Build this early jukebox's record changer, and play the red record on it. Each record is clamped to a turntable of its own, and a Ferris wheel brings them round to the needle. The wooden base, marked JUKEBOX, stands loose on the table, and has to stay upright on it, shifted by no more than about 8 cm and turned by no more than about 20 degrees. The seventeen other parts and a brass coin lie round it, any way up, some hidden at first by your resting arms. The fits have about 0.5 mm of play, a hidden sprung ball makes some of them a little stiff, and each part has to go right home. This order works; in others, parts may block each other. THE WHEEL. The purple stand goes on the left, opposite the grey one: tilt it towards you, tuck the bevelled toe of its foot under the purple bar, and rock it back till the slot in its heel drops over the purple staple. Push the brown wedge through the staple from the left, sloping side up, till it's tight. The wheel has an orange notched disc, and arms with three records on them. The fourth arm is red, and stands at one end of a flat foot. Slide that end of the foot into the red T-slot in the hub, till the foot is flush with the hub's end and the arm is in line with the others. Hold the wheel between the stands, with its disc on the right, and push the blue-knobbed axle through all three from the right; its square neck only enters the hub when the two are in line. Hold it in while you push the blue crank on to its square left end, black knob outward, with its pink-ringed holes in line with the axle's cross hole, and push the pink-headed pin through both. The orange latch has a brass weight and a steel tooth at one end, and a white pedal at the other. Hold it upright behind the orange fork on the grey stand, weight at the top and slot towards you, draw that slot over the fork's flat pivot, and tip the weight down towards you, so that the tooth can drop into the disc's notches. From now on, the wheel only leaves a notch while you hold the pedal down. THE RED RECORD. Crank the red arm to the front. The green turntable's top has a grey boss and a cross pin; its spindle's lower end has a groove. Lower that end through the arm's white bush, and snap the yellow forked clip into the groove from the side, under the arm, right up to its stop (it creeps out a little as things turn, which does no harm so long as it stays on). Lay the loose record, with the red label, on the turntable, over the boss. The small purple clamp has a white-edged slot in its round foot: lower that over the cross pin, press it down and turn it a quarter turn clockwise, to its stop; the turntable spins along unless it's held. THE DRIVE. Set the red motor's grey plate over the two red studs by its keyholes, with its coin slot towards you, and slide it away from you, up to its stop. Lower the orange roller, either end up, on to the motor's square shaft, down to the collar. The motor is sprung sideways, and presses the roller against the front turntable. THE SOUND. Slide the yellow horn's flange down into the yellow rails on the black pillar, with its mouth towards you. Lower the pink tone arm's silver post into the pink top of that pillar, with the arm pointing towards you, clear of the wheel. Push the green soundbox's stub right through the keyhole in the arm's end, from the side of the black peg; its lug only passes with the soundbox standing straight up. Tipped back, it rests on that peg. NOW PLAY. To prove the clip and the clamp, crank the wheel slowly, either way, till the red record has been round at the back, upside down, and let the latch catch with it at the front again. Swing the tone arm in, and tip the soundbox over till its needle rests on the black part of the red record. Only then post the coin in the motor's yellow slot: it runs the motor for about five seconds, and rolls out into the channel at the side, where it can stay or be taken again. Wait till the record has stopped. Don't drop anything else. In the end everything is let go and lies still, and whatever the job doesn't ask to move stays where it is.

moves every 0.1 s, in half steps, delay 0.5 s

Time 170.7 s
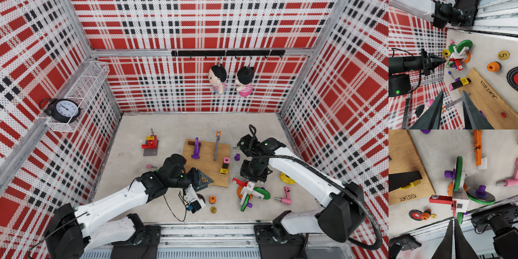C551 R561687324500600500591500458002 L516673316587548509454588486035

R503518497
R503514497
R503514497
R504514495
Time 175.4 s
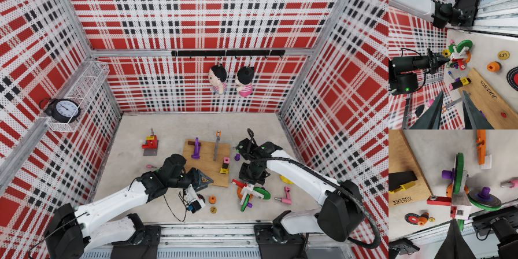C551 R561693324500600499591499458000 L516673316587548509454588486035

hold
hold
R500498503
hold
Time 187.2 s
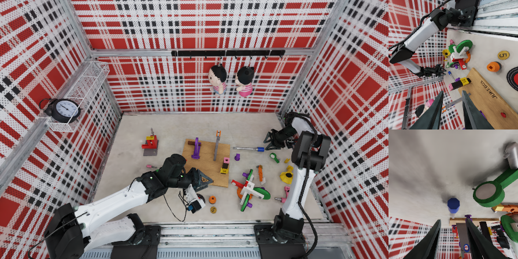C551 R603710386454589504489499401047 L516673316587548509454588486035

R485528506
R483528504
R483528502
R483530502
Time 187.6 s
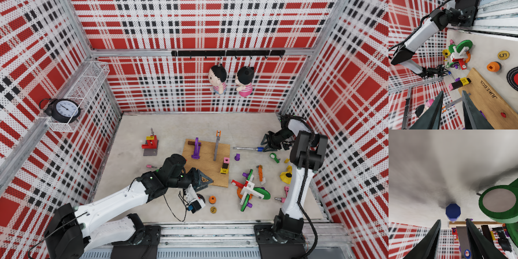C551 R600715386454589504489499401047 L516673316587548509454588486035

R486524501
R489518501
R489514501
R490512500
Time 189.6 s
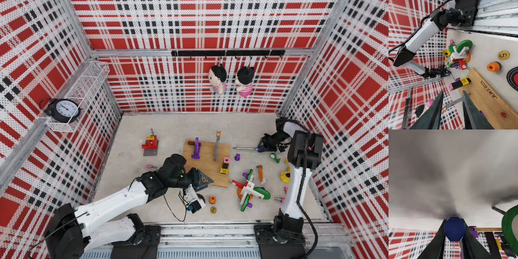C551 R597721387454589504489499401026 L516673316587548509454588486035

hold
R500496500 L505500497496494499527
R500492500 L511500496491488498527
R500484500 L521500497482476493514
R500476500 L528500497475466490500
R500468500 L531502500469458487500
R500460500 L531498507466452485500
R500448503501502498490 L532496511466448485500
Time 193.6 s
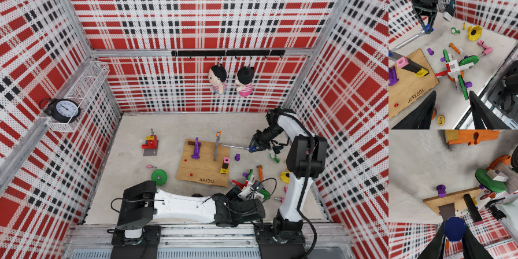C551 R573692369446583487482473405026 L553686309547565560569515429062

R500506500 L505524519494482501500
R502504501 L500524518496484502500
R500504500 L502522517496484502500
R500504500 L503520515494486501500
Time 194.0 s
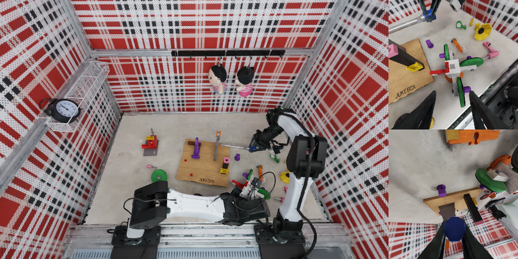C551 R573691369446583487482473405026 L556690311542568560578506438062

R500504500 L503520515494486501500
L499516514497488503500
L496512515500492503500
L494508513502494504500
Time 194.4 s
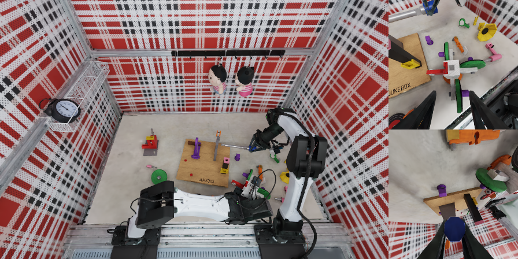C551 R573691369446583487482474405026 L558693312539569560582503443062

L493508512502494504500
L493508512502494504500
L493508512502496504500
L494506511502496504500
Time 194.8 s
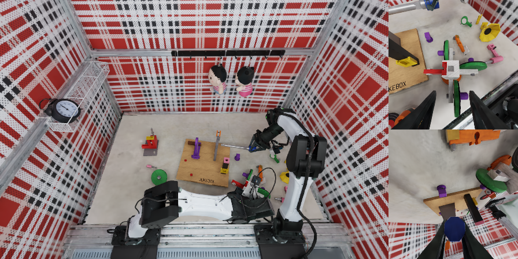C551 R573692369446583487482473405026 L559695313538571560585500447062

L496504507
L499500504
hold
L499496504
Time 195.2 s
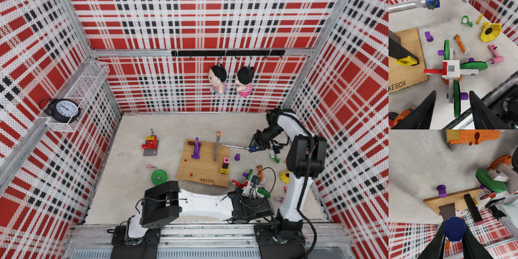C551 R573692369446583486482473405026 L559696313537571560585500448062

L499498502
hold
hold
hold
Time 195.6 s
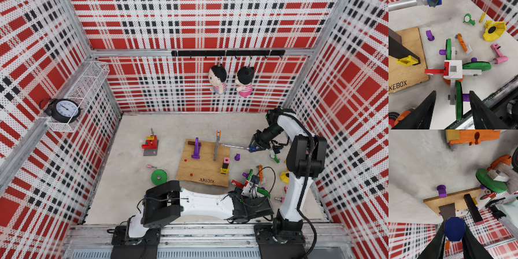C551 R573692369446583486482473405026 L558697314535572560586501449062

hold
L508512512
L515524523
L518528528
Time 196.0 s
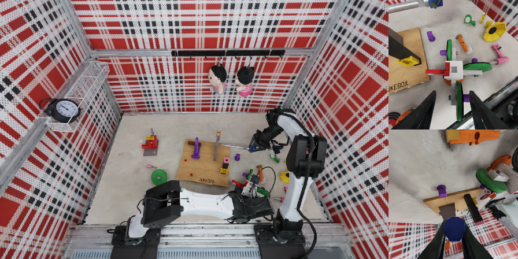C551 R573692369446583487482473405026 L558696314535571561586502449062

L520528527501502498500
L522518518
L524512512501506496500
L524508509501506496500
L521510509500506497500
L521508509500506497500
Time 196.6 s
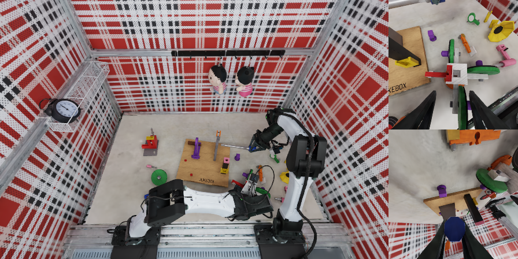C551 R573692369446583487482473405026 L558700318532572562587503451062

L519510508500506497500
L519512508500506497500
L517508504498506499500
L514504501498506499500
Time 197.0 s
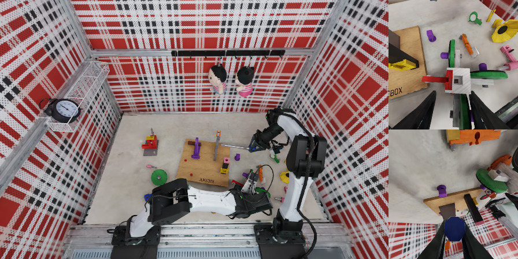C551 R573692369446583487482473405026 L560703320532571563587503452062

L514500499497506497500
L511500496497506497500
L511500496497506497500
L511500496497506497500
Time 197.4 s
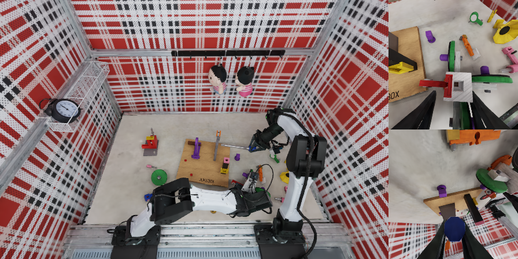C551 R573692369446583487482473405026 L561705322532570563588503452062

L510500498
L507500498
L506500499
hold
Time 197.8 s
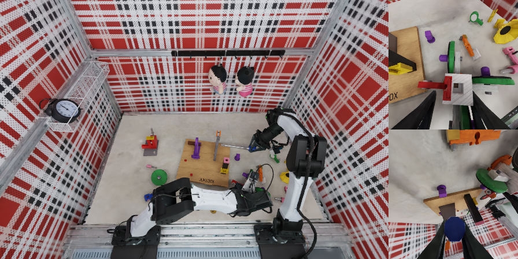C551 R573692369446583487482473405026 L561705323532571563587503452062

hold
hold
hold
L497502500502500501460
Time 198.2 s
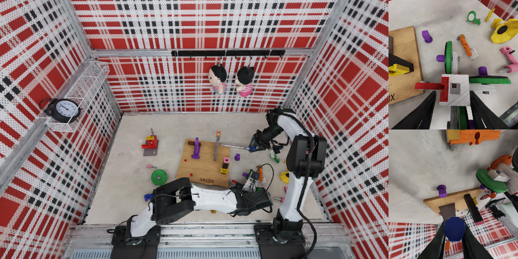C551 R573692369446583487482473405026 L562705322534571561586502450062

L497500500502500501460
L497500500502500501460
L497500500502500501461
L497500500502500501461
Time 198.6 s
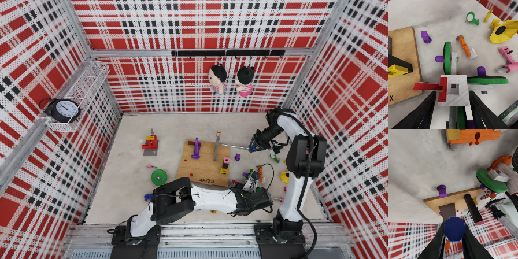C551 R573692369446583487482473405026 L563705322535571561586501449062

L497500500502500501461
hold
hold
hold
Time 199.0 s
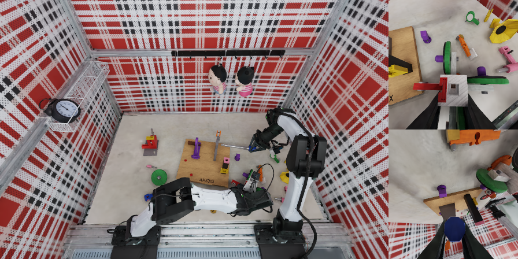C551 R573692369446583487482473405026 L563705322535571561586501449040

hold
L497480500
L499462502
L497442500
L499424502
L503428503
L510432503502498488490
L513436503501498486490
L516436503501498483490
L519434505502498481490
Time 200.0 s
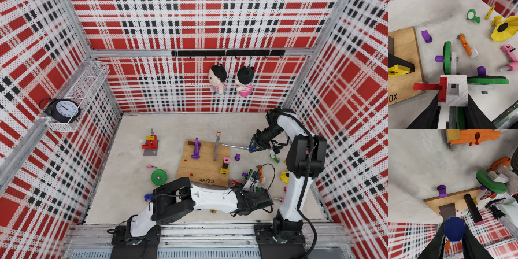C551 R573692369446583487482473405026 L562705322532573561586505448040

L522432505504498480490
L520436504502498481490
L515446504503498484490
L510462503502498488490
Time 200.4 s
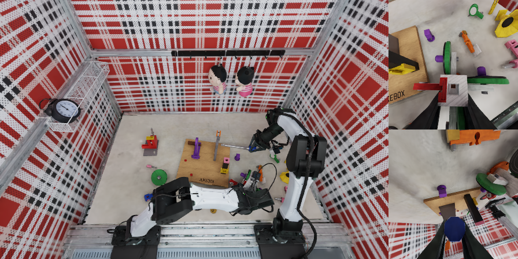C551 R573692369446583487482473405026 L560704322529575560585509448040

L504484501501498493490
hold
L500510500
L500510500
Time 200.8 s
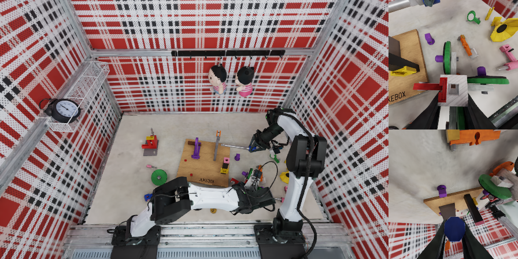C551 R573692369446583487482473405026 L562699322532573561585506448040

L500510500
L500510500
L497510500
L497510500
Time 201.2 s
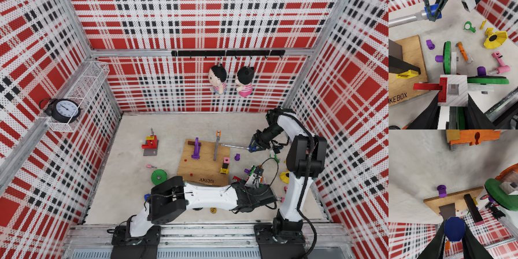C551 R573692369446583487482473405026 L563695322535571561586502448040

L496512499
L496512499
L496510499
L497508500
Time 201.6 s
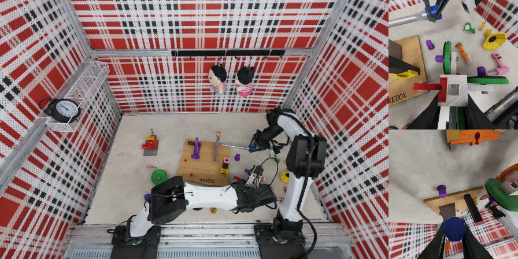C551 R573692369446583487482473405026 L563694322536571561586501449040

L497506500
L497506500
L497506500
L500504500
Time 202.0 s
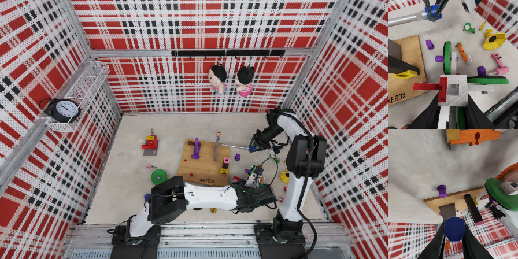C551 R573692369446583487482473405026 L563695322535571561586501449040

hold
hold
L497484503501494496490
L493466505499488489490
L486430507498478477490
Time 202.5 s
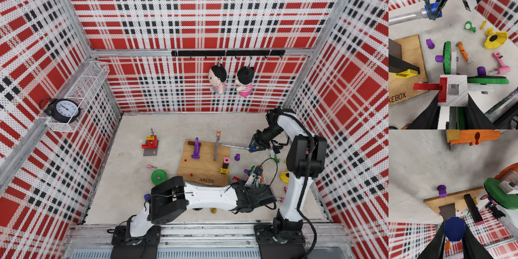C551 R573692369446583487482473405026 L563695322535571561586502449040

L481396510498470467490
L476362514499466457490
L476336517498462449490
L484360513502472457490
L476382519494474456490
L462410523490478458490
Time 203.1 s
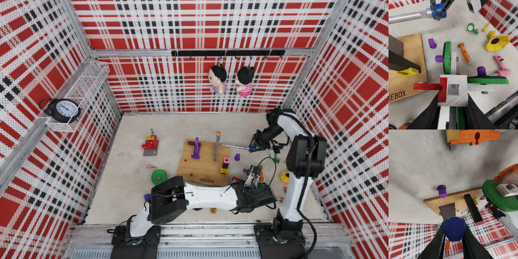C551 R573692369446583487482473405026 L561694323533570563590497456040

L447432529484482453490
L437444536478486448490
L440448538476490441490
L454444534475494436490
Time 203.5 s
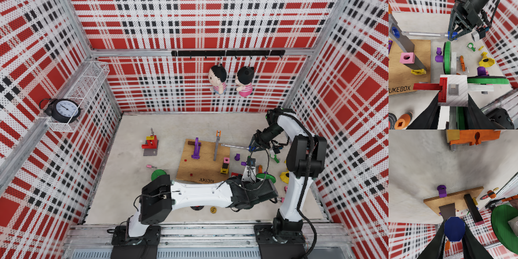C551 R573692369446583487482473405026 L559678325536564568593481469040

L466442529475496430490
L471440525475500430490
L472438524476502428490
L472434524477502427490
